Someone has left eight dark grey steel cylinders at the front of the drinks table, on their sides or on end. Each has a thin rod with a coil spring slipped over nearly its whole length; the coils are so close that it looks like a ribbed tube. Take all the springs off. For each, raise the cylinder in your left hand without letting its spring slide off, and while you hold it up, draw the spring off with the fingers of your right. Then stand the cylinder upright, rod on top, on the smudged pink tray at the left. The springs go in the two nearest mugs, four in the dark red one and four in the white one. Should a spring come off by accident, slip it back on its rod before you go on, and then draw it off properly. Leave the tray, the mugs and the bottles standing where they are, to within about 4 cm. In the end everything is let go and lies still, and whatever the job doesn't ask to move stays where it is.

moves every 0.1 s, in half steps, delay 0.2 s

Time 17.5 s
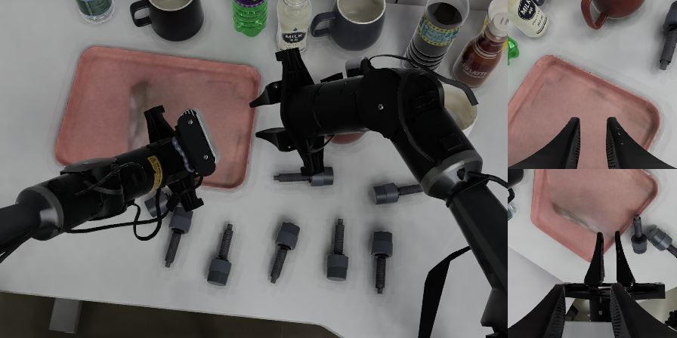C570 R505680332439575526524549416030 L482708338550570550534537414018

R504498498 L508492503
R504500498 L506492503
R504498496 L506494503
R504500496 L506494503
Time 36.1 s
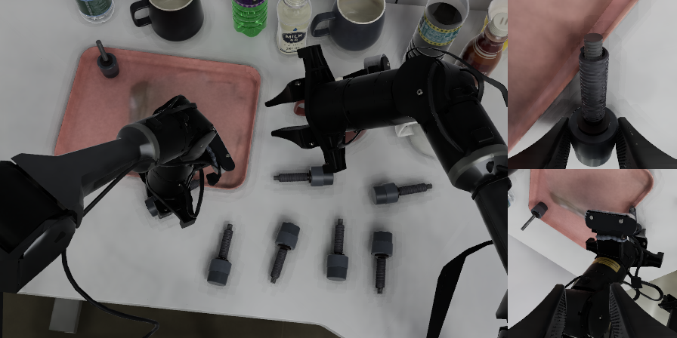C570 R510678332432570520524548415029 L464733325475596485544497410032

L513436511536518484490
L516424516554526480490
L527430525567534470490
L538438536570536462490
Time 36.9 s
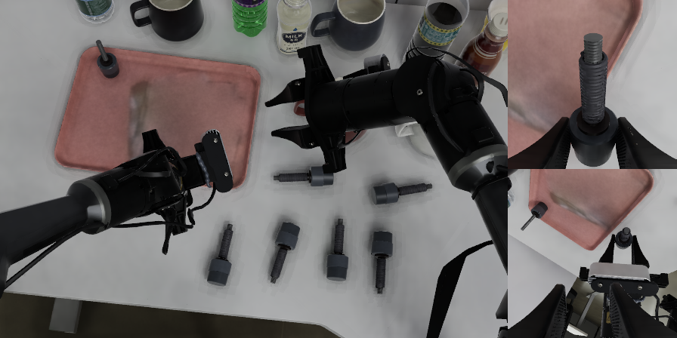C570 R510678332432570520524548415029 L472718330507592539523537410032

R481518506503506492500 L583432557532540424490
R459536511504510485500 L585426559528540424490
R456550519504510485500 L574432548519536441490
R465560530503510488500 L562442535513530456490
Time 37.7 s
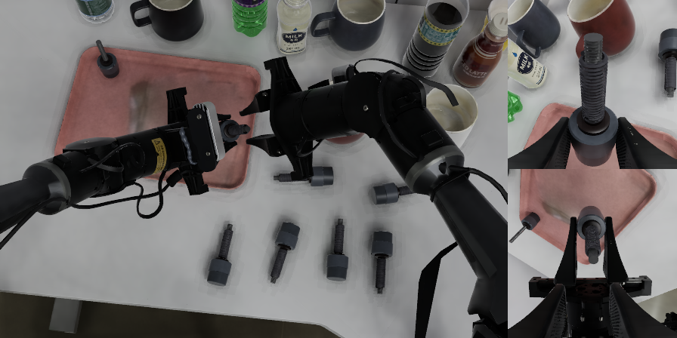C570 R502686333438575523525546415029 L491706343567559545517546413032

R502504514 L503480508503500494490
R503504512 L503480508503500494490
R501504510 L503482508503500494490
R501504506 L503486506
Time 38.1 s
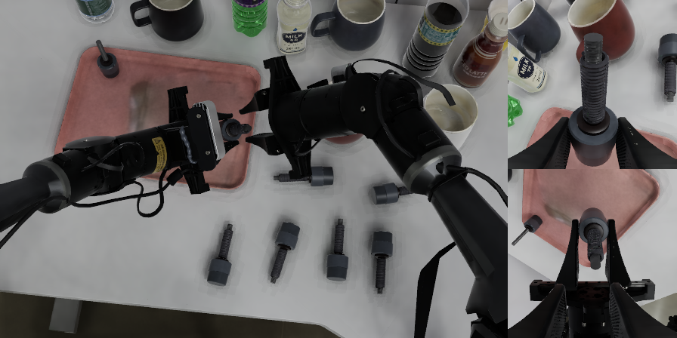C570 R502686334438575524524548415029 L491705343568558544517546413032

R500504504 L500490502
L500494502
L500496502
L500496500
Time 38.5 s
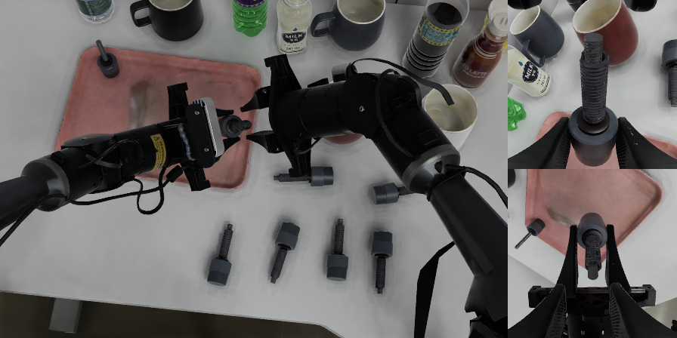C570 R502687334439575525524548415029 L491704344569557545518547413032

hold
hold
hold
hold
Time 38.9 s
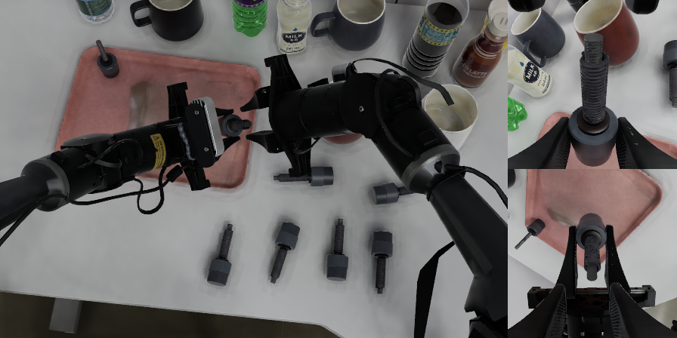C570 R502687334439575525524548415029 L491704344569556545518547414032

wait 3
R491518505
R481536510
R475550513
R475554513
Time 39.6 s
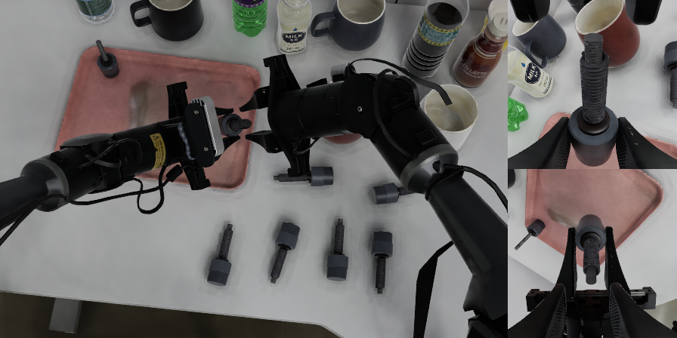C570 R501689335439575526524548415029 L491703344569556545518547414032

R483536506
R490516501
R496502498500500500471
R498498498500500500471
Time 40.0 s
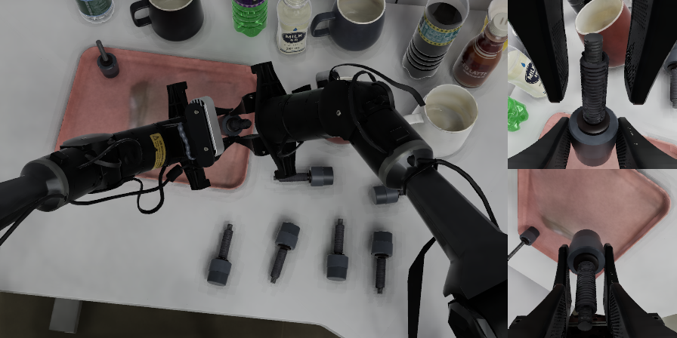C570 R498696337440576525524548415029 L491703344569556545518547414032

R500498498498500500486
R500500496498498500488
R500500496498498500488
R500500496498498500488
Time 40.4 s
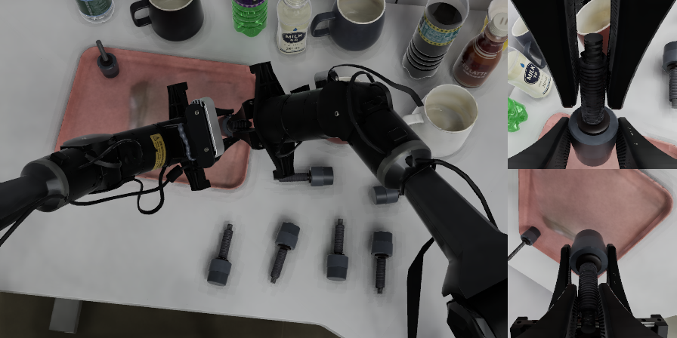C570 R498696337440575526524548415013 L491704344569556545518547414032

R515476488
R528452481
R539424471502498500490
R546404463
R560420479519486488490 L486506516493488495490
R574438500533474476490 L473514531488480487490
R590474530542462461490 L446524558481462476490
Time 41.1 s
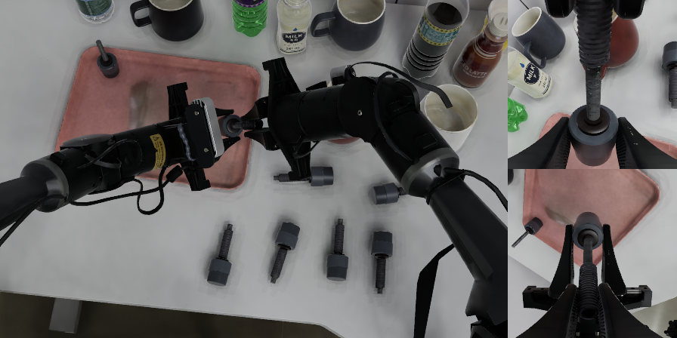C570 R504684332439576525527549417013 L491703344569556545519547414032

R599500553545456453490 L424538577476450468490
R602522565538452447490 L406548593478440462490
R603540571534450444490 L399548604481436460490
R599558573526446443490 L396548609489434459490
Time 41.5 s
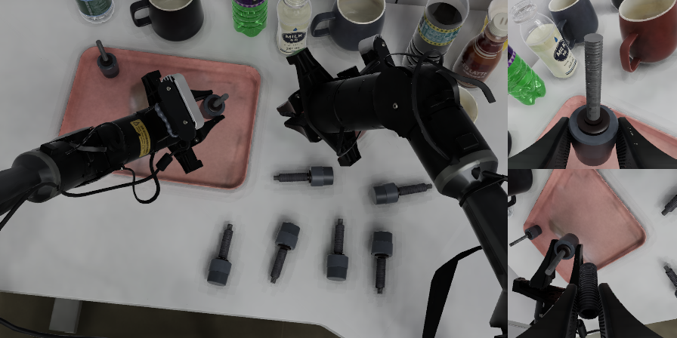C570 R518682338451582529557556439013 L480707356565550558548532418032

R597566571519444441490 L394548611493432460490
R586574565512444446490 L407556601500432466490
R577578558506446449490 L418562592505434469490
R555570540502458462490 L447564560504450479490
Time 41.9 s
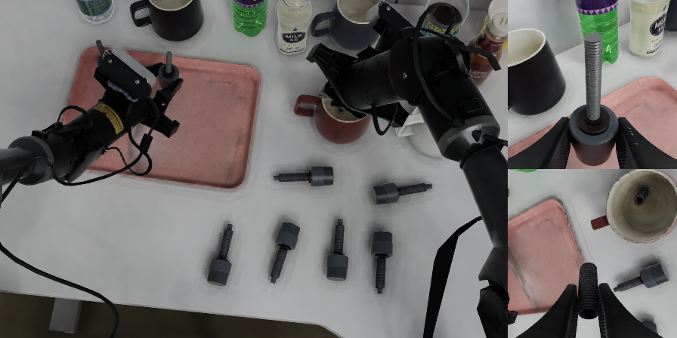C570 R532692351469592525586538467013 L462716373547542578582511444032

R537560524499470474490 L470562534503466488490
R522532514500484486490 L492538515504484496490
R515508510501494494490 L505518506504496500490
R511494511 L508504503
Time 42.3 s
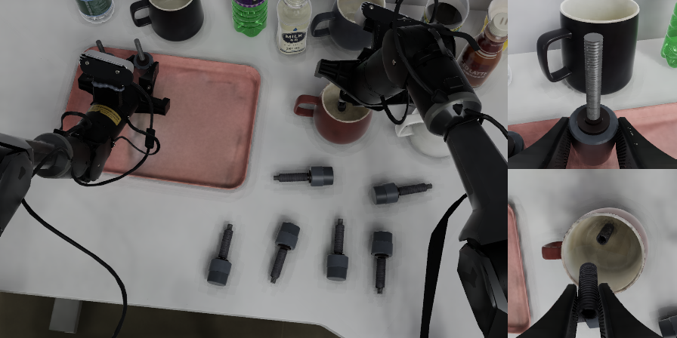C570 R538704355480596518596523486013 L454727380530538587594503467032

R511492509 L510500503
R511494509 L510502501
R511494507 L510502501
R509494507 L506502499
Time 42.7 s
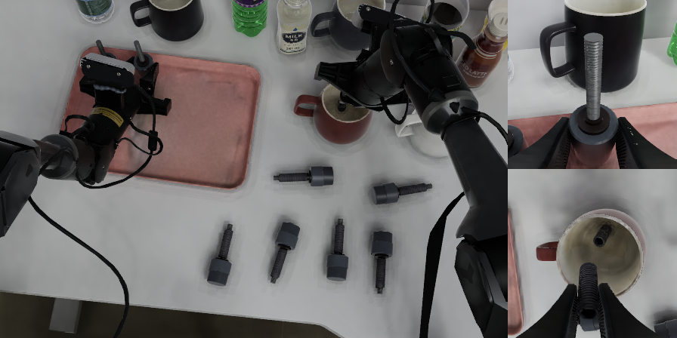C570 R538704355480596518596522486013 L454727380529537588595503468032

R505496506 L504502500
R502498502
hold
hold
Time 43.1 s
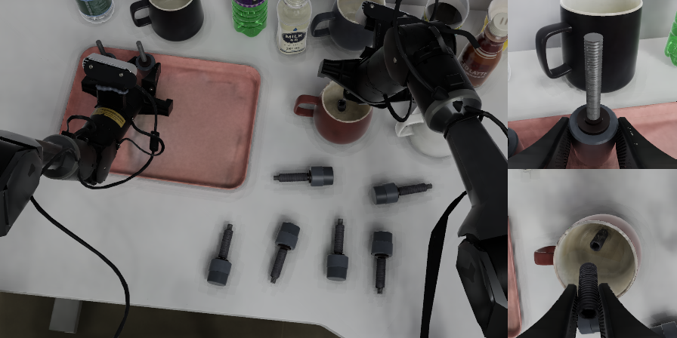C570 R539703356481596520597522486013 L455727380529537588594504467032

hold
R497526508 L502510500498500500490
R494552517 L502518500496500500490
R491574523 L500524500494500501490
R487586526 L500524500494500501490
R486582522 L498518500496500500519
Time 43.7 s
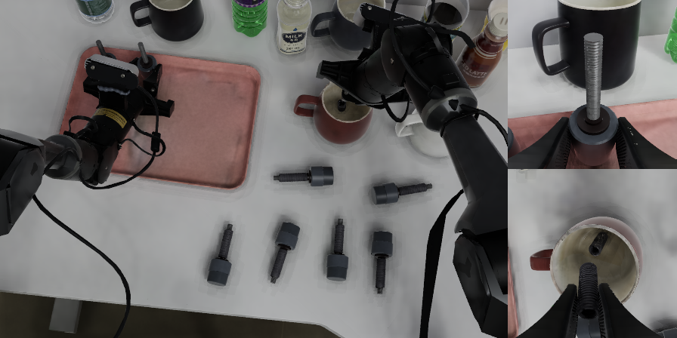C570 R539709358481596519597522486013 L455729380530538588594504467032

R486572518 L498512498496500502519
R487546512502498502514 L491492475496500502514
R490534501498498500508 L482480450
R493532491 L484464413480498498500
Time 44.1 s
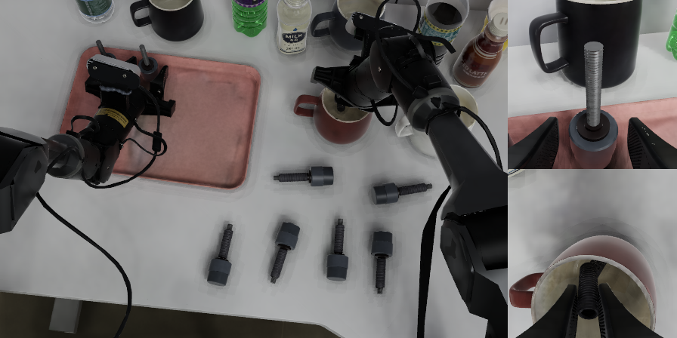C570 R538717363481596522597522487015 L455729381530537588594504467050

R493518493 L491456388465498494500
R497482488 L516466361443502492500
R502454482 L536484343426502490500
R505420471497514508500 L553500331417504493500
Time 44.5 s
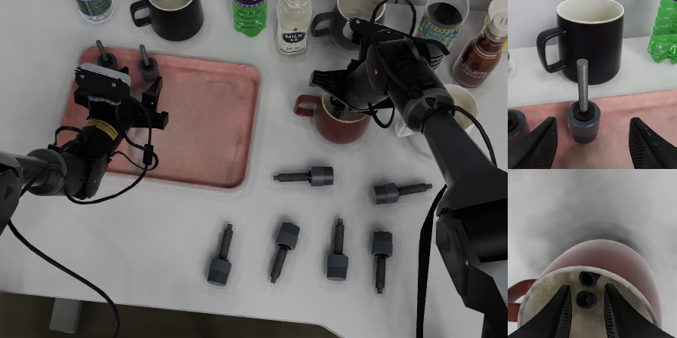C570 R538721362482596520597521487021 L456717367532545583594498465050

R506396465498528516500 L559510326413506496500
R489390455493548531508 L560516324412506504500
R476394446489562542508 L563514328411508510500
R450394429482568550505 L560512334412508524500
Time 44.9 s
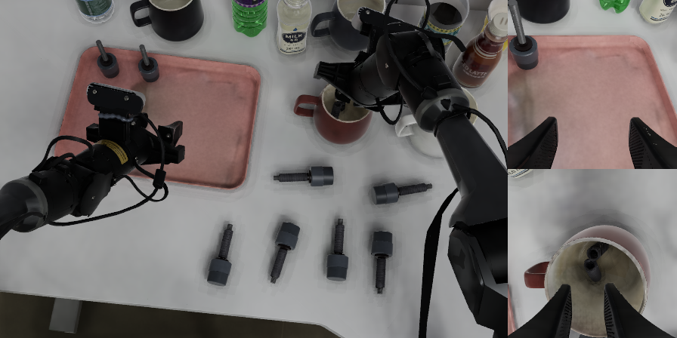C570 R538706358478595522593527477024 L468714342538573557591479466050

R430392417478566555500 L558512336413512532500
R413388407474562557500 L551518343414508542500
R398386401470556558500 L543530350417506552500
R396388401468550556500 L525546368422502561500
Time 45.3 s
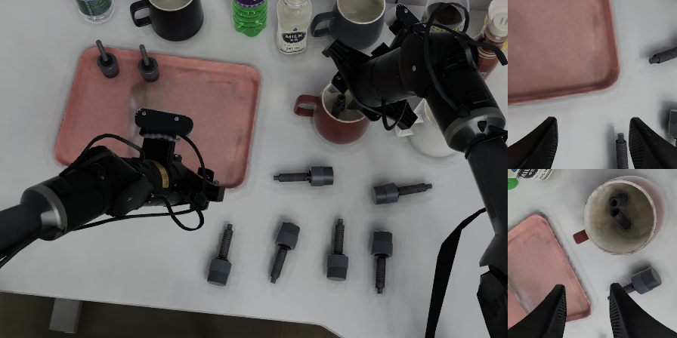C570 R531689346461588526567546442029 L481712320531593519592476468050

R403392404466544556500 L509556388429500564500
R425414422471534546500 L491562421449498550500
R445436440474526535500 L478564444466496536500
R469466461482514520500 L474544463480496522500
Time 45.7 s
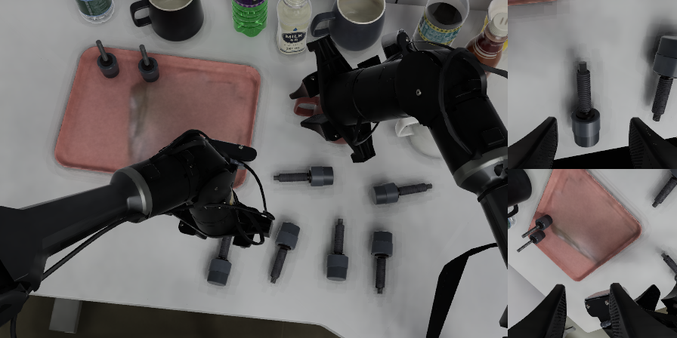C570 R515671331444578527534551421029 L489719305505599485595491472050

R483486478489506509500 L477522474486498516500
R490494487494502505500 L479510478489498511500
R491494489 L479506478489498509500
R491494489 L479506478489498509500
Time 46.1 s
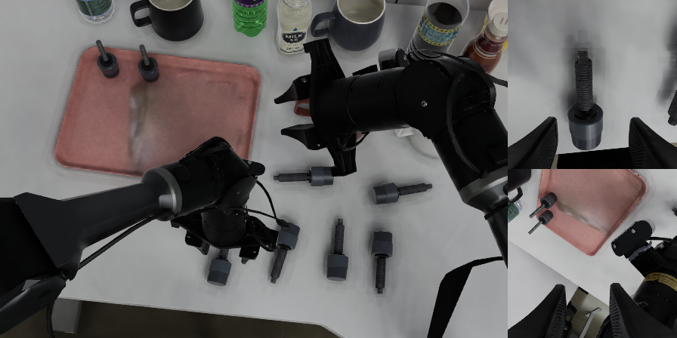C570 R512668328440576526525548416029 L489724304500598481596495473050

R491494489 L480506480489500511500
R493496491 L480506482491500509500
R495496494 L485506488493500507500
R500498496 L491504493
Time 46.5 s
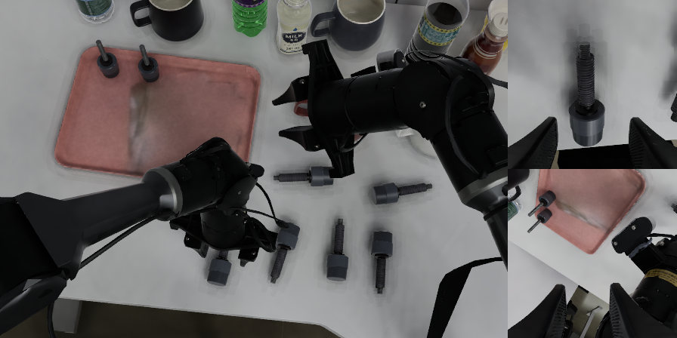C570 R511667327439575525524548416029 L488724302497598478596497473050

L494502497
L496502498
hold
hold
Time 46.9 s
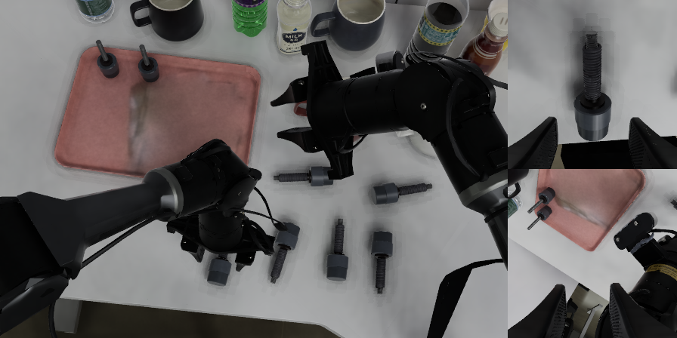C570 R511667327439575525524548416029 L487725301496597476596497473050

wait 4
L500512500498500500500
L500522500494498503500
L500532500490498503500
L502538500488500501500
L506532501490500499500
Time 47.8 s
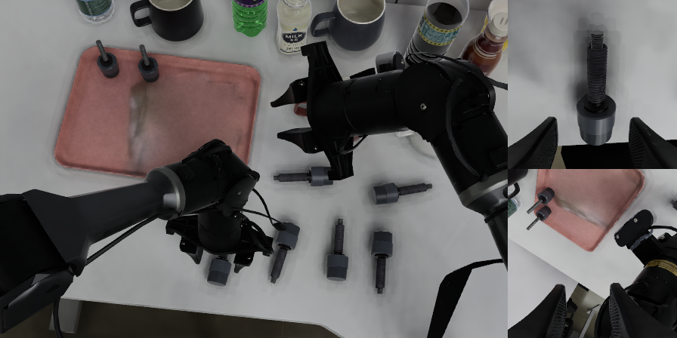C570 R511667327439575525524548415029 L486728300494596473597499475050

L511528505492500499500
L513514507496500496467
L511504509500500496467
L509498509502500496481
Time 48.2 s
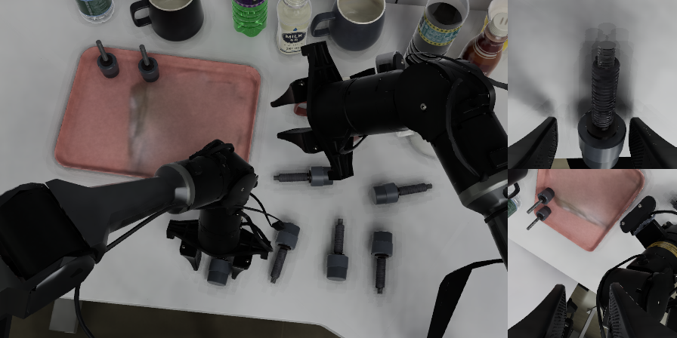C570 R511667327439575525524548415029 L485734300492594466597499475037

L509496509504500498486
L509498507504500498486
L509498507504500498486
L509496507
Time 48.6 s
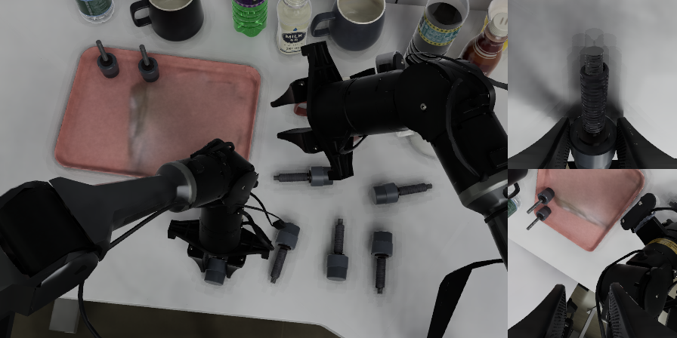C570 R511667327439575525524548415029 L485734300493594466597498475032

L507498507
L505480506507506495490
L502462504511512495490
L503450508531526488490
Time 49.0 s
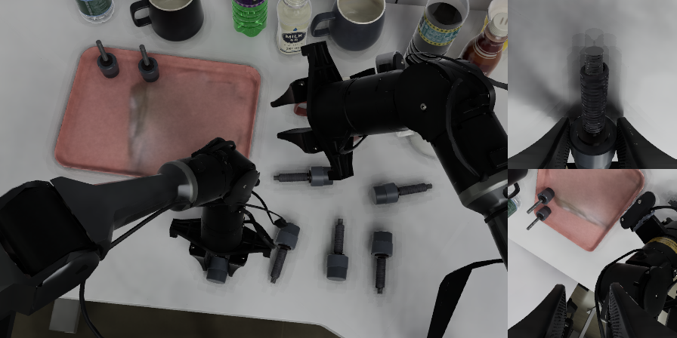C570 R511667327439575525524548415029 L486734300493594466597498475032

L503448510546540483490
L502452518556550478490
L503456528562556475490
L507456543563556473490
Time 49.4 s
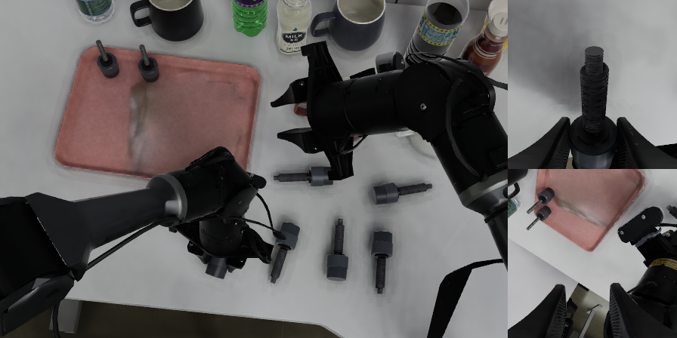C570 R511667327439575525524548415029 L486726301496599487590498457032

L510454553565556470490
L514452567565556468490
L517450575565558466490
L520446588562558465490
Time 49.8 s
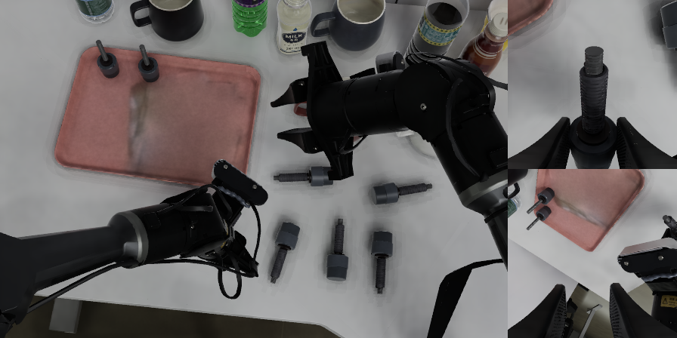C570 R511667327439575525524548415029 L486720309512597520573505432032

L522444600562558465490
R489522509 L523438610560560465490
R478544519 L525436610561564467490
R462578537 L526434602559564469490
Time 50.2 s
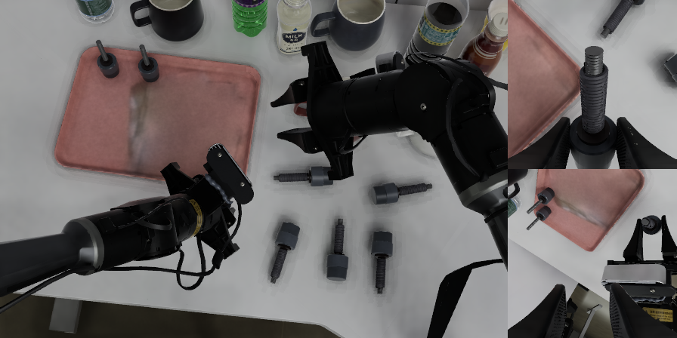C570 R511668326439575525524547415029 L488714324538582542550520416032

R447606550 L527436592559562473490
R453600546 L524452566546550479490
R462580537 L521456546534540482490
R477544525 L519464522521526488490
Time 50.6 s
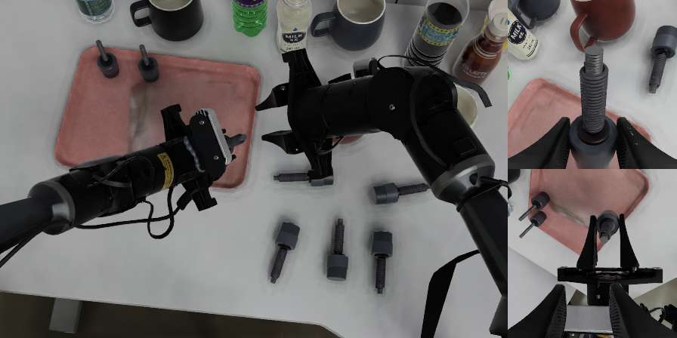C570 R505682331439576524525546415029 L489707341562562547526540412032

R486520516 L515474508511516491490
R493508509 L512480501505508491490
R495506507 L510482501503504492490
R495506507 L510482501503502494490
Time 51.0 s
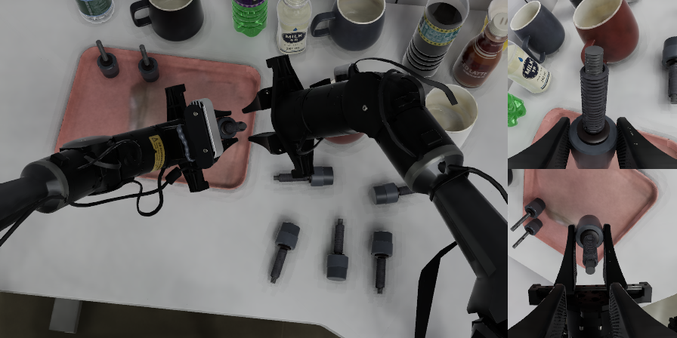C570 R503686334439575524524547415029 L491705344569557545518546413032

R495506507 L510484501503502494490
R496506504 L508486501501502494490
R496504504 L506488501
L504492502
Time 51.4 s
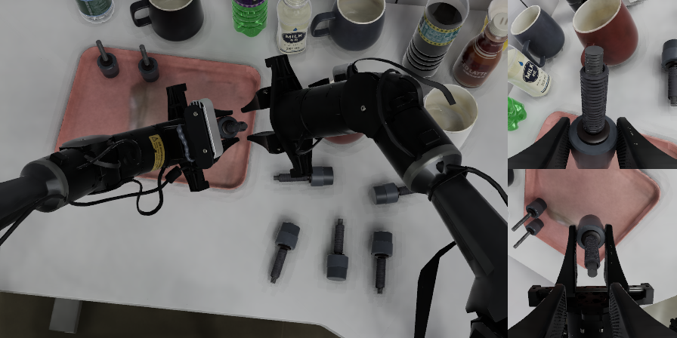C570 R502687334439575525524547415029 L491704344570556545518547414032

hold
hold
hold
hold
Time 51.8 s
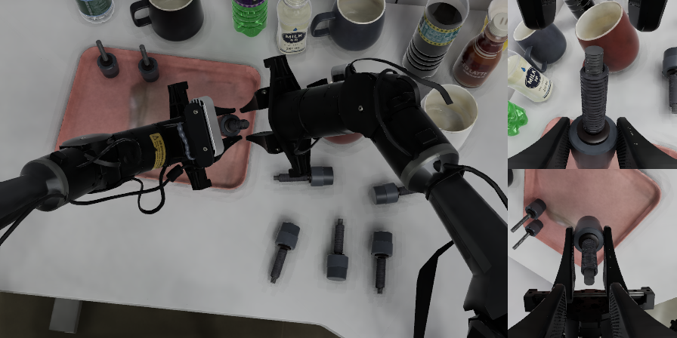C570 R502688334439575524524547415029 L492703344571555545519547413032

R491514505
R479532510
R471546513
R471550513
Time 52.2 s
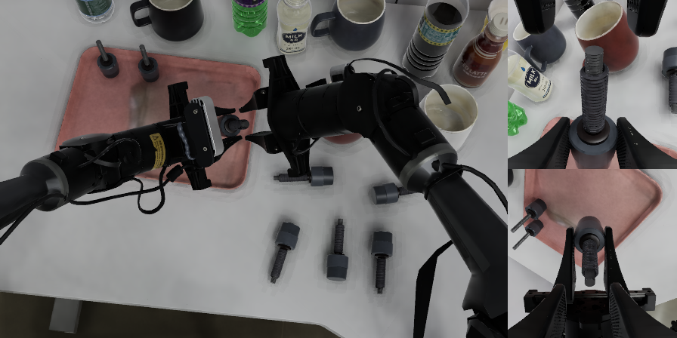C570 R501689335439575525524548415029 L492703344571555544519546413032

R481534508
R492518503
R500506500500500498471
R502502498500500498471
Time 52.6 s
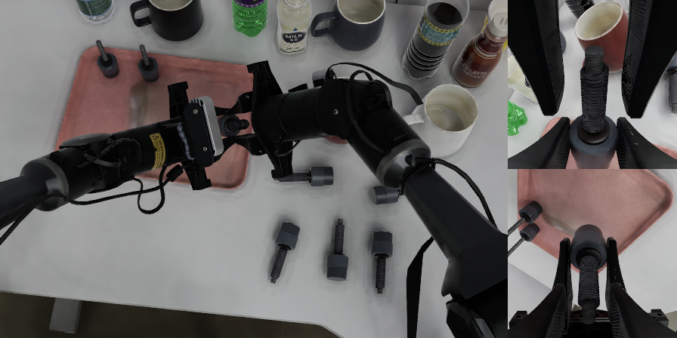C570 R497695337439575525524548415029 L492703344571555544519546413032

R502502498500500500486
R502502498500502500488
R502504498500502498488
R502502498500500498488
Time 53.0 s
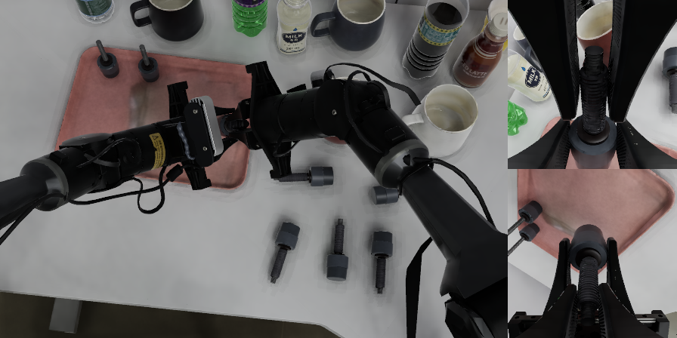C570 R497695337439575525524548416013 L492703344571555545519546413032

R519474488
R534446478
R550418466502500498490
R562398463506500495490
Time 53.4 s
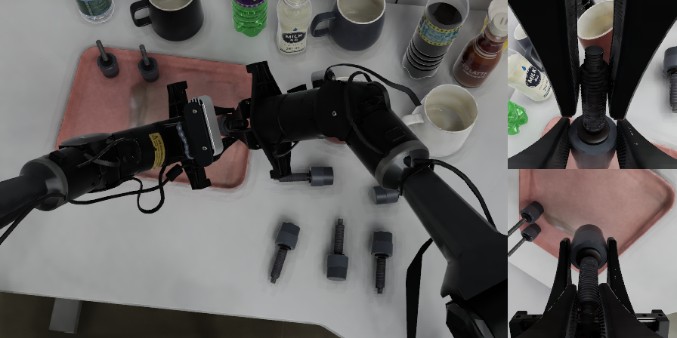C570 R497693336439575526524549416013 L492703344571555545519546413032

R599436503513504472490 L495504509495492493490
R634480543517508452490 L488510521490482487490
R650530581513510438490 L477518543483466476490
R650560598508510433490 L463532561476452467490
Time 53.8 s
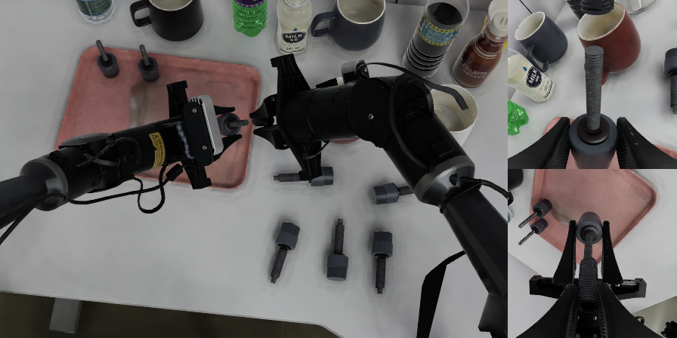C570 R510682334448580530530550419013 L492702345571553546522545414032

R631590594498508432490 L453536578477442460490
R618608585491506435490 L446538587479436458490
R583596557488504451490 L440536593488432461490
R556578534490502465490 L440536595492430463490
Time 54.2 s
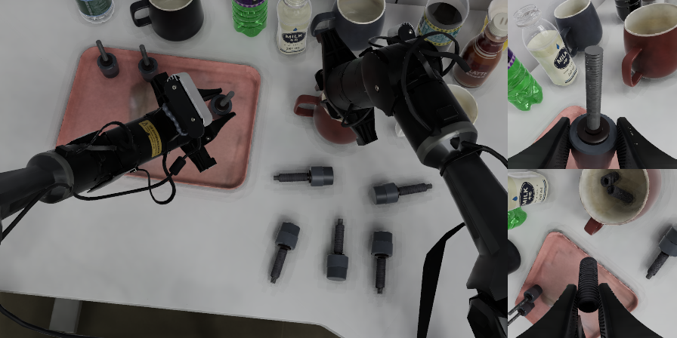C570 R531694349481593533544538419013 L486707357565545561555527421032

R530540515494502483490 L440536595498426466490
R517512508499502492490 L442536595503424470490
R509496507 L452546576505426477490
R507492505 L460556559504428483490
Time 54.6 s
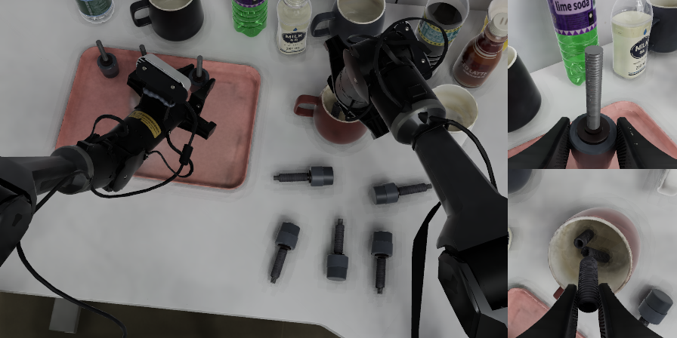C570 R537705353495596528549527417013 L476714371543537582586510450032

R507492505 L474556533503446490490
R507492505 L481552514502462496490
R507492505 L489530505502480500490
R504494504 L494512503502492502490
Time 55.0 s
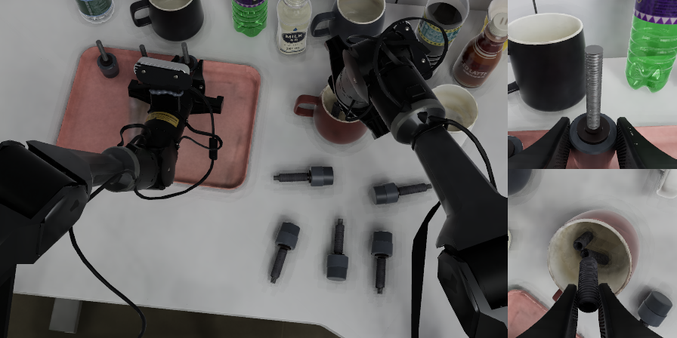C570 R537704353495596529550527417013 L472724378516534593598503482032

R504496502
R504500500
R504502500
hold
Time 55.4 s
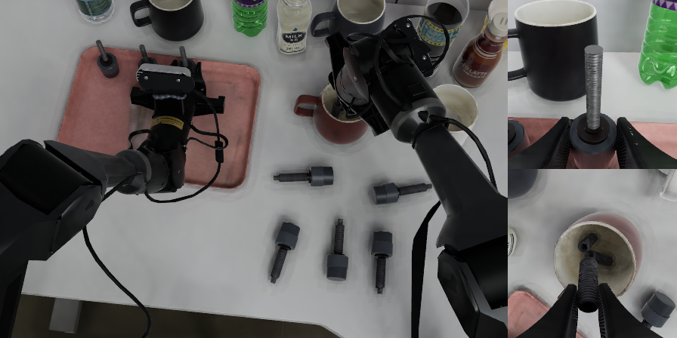C570 R538703354495595529549528418013 L472725378513534593599503485032

hold
hold
hold
hold
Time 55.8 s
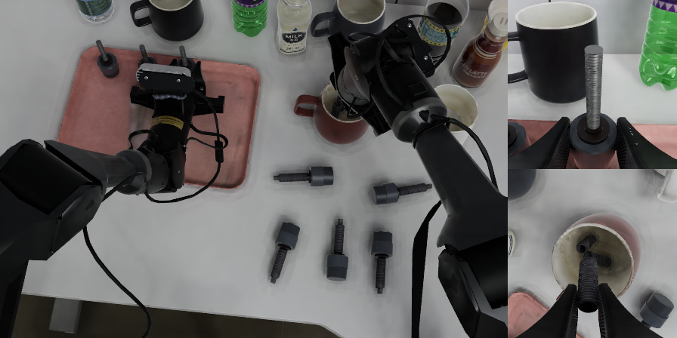C570 R538703354496596529549528417013 L471725378513533594599504485032

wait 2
R499526508 L500508498498496500490
R500550518 L500514498498490500490
R499574526 L500518500496488500490
R499586530 L498518500496486498490
R499580526 L498516502496488498490
